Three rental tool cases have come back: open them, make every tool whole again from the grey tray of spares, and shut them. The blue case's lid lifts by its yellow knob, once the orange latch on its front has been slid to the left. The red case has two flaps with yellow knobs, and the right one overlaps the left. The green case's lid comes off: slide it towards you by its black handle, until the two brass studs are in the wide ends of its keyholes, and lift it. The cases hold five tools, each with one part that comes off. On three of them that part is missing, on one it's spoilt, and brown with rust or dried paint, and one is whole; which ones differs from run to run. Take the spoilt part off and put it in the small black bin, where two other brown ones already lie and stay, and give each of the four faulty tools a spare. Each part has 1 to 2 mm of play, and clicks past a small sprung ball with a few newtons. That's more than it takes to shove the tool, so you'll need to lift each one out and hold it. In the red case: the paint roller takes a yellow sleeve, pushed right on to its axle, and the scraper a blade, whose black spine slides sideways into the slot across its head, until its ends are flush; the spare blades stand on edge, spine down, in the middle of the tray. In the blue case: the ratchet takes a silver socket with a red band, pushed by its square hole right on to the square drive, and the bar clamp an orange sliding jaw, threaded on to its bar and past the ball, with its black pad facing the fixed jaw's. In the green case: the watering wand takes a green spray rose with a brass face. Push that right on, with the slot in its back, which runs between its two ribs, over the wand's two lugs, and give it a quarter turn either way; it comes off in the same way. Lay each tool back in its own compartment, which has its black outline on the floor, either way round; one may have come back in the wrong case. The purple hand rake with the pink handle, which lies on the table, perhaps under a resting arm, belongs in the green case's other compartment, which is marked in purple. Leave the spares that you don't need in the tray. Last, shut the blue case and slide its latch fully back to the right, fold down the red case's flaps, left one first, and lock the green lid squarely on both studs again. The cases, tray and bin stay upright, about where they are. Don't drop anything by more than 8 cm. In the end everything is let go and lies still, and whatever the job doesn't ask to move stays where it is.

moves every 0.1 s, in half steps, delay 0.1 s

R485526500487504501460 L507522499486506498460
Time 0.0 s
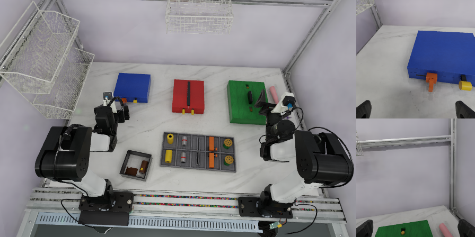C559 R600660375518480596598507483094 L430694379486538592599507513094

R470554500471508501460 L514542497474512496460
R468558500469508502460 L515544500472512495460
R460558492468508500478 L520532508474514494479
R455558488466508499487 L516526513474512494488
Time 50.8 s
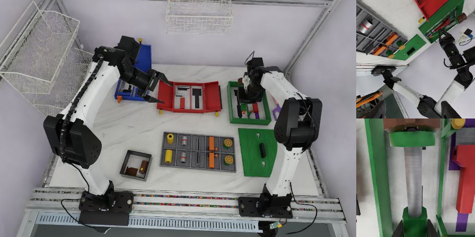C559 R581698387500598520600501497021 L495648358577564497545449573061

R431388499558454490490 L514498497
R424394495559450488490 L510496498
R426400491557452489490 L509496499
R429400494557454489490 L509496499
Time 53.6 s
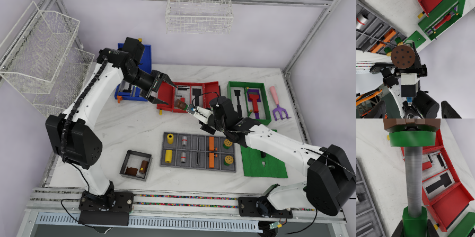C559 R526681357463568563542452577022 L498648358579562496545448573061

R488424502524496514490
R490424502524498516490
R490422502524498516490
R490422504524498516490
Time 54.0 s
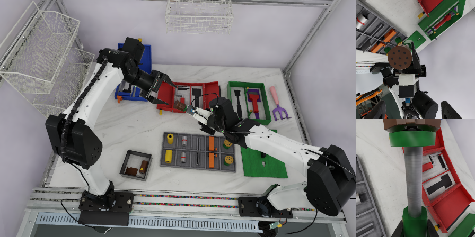C559 R526681357462567563541451577022 L498648358579562496545448573061

R490428504520498515490
R493448506515498511490
R497474503507500505490
R497492501
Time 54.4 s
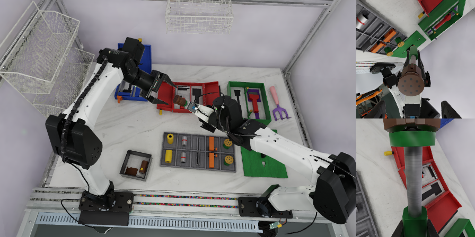C559 R524672358457559569544447573022 L498648358579562496545448573061

hold
hold
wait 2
L511508505504502495500
L519514506508504492500
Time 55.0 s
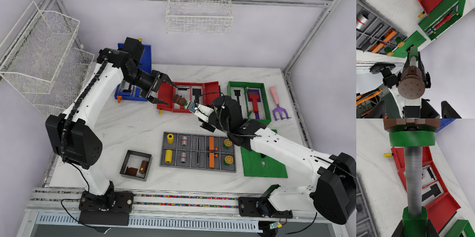C559 R524672357457558569544447573022 L498648358579562496545448573061

L521518507508504492500
L523514503505504493500
L523506503504500495500
L521506502
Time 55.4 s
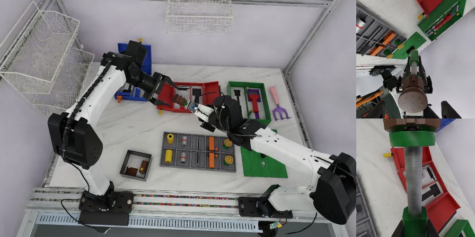C559 R524671358457558569544447572022 L500651359579561496545446571061

L517508496
L514508493499502497500
L513508490
L513504490
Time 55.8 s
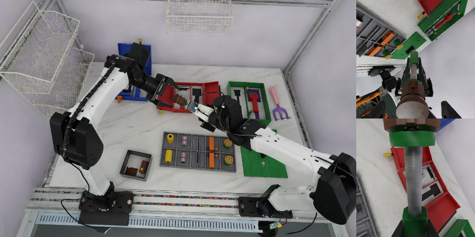C559 R524671358457558569544447572022 L502653358579560495545447572061

L510504491
L507498494
L504494495
L502494494
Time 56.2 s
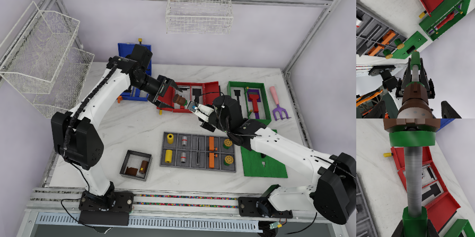C559 R524671358457559569544447573022 L503654358579560494545448572061

L502494494503502499460
L502492494503502499460
L502490496503502499460
L502490496503500499466
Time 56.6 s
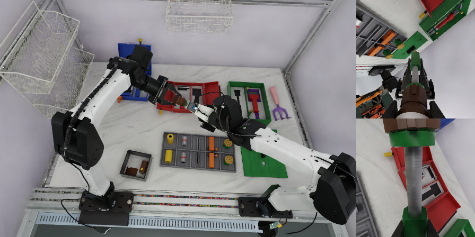C559 R524672357457559569544447573022 L503655358580560494545448572035

L502492496503500499466
L502492496503500499466
L502492496
L502494496
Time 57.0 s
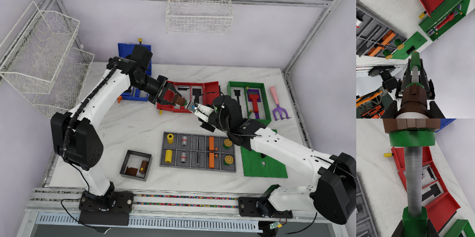C559 R524671357457559569544447573022 L503654358579561495545447572035

L502496496
L503496497
L503496497
L503496497
L503496497
L503496499
L503496499
L503496497
L503496499
L503496499
L503496499
L504498500514512497490
L506500502528522496490
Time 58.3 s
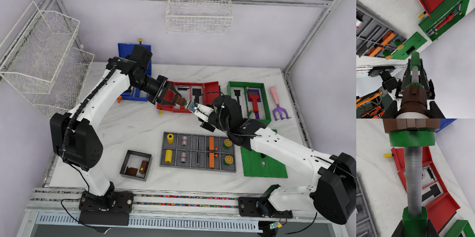C559 R524671357457558569544447573022 L503654357579561495545447572035

L506502502541530495490
L506504502547536496490
L506504502550538495490
L504504502552540495490
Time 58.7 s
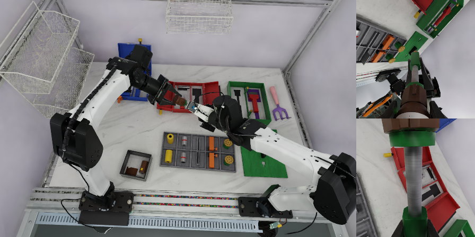C559 R524671357457558569543446572022 L503654357579561495552437557035

L504504502552540495490
L504504502552540495490
L504502502550540495490
L504502502550540495490
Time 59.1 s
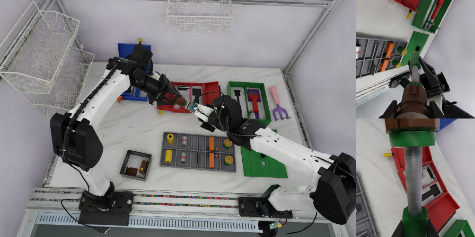C559 R524671357457558569543446573022 L503654358579561496558426533035

L506502502550540495490
L505502504550540495490
L505502504550540495490
L505502504550540495490
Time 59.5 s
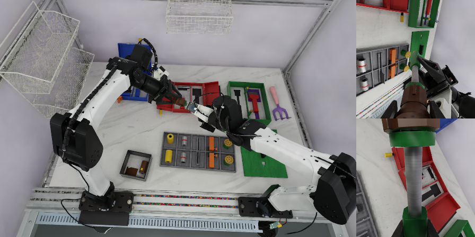C559 R524671357457559569543446573021 L503654358579561496561421505035

L505502504548540494490
L505502504548540494490
L505500504548540494490
L505500504548540494490
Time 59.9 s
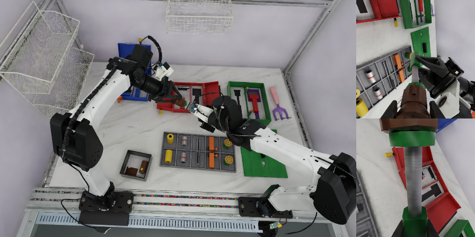C559 R524672357457559568543447573021 L503654358580560496559421481035

L505500504548540494490
L505502504548540494490
L505502504547540496490
L505502504547540496490
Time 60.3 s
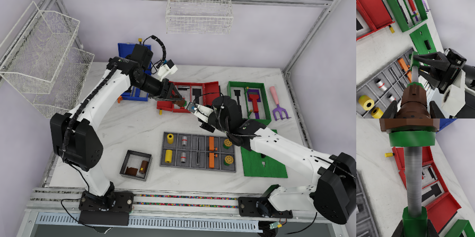C559 R524672357457559568543447573021 L503654358580560496551429452035

L504502506541536495490
L504504506532530496490
R502500501504496495490 L503508503518520499490
R503502499503496493490 L501512503507512499490
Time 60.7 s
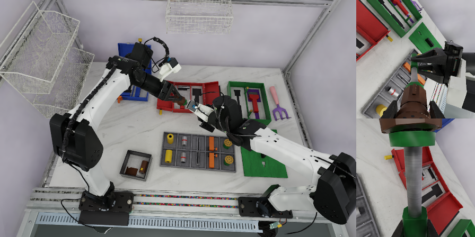C559 R523671357456558569547449573021 L504652359580560497541441430035

R503502499503496493490 L501514503500508500490
R503504499503496493490 L501516503496506500490
R503504499502496494490 L501516503494504500490
R501504498502496496490 L501516503493502501490
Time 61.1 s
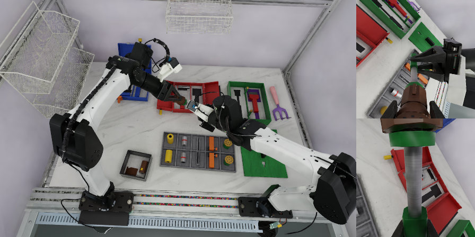C559 R523671358456558569545448572021 L504652359580559497538444426035

R502504496 L501514503493502501490
R500504496 L501512503493500501490
R497502497 L499510502
R497498497 L499506502
